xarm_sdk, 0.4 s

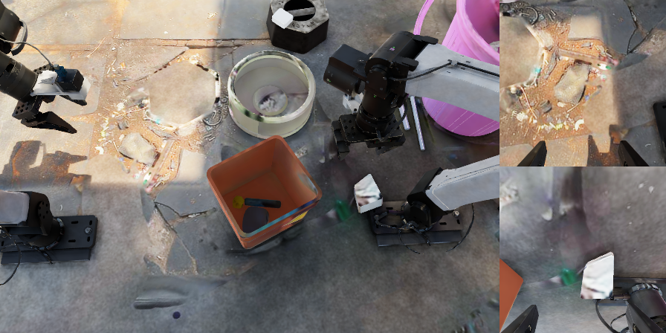R 112 -264 122, -16 -4 -99, 8 -100 2, 77. L 194 303 173, -9 -50 -86, -99 17 0, 63. Camera -200 -17 781, 40 -3 -92, -5 -100 1
right.set_servo_cartesian([111.7, -264.4, 122.1, 178.6, 9.1, 4.2])
right.set_gripper_position(695)
left.set_servo_cartesian([193.8, 303.4, 172.6, 179.9, -30.7, -99.8])
left.set_gripper_position(563)

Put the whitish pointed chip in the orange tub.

right.set_servo_cartesian([85.2, -286.3, 113.5, 179.4, 12.6, 5.8])
right.set_gripper_position(701)
left.set_servo_cartesian([193.7, 303.1, 172.9, 179.9, -30.7, -99.8])
left.set_gripper_position(556)
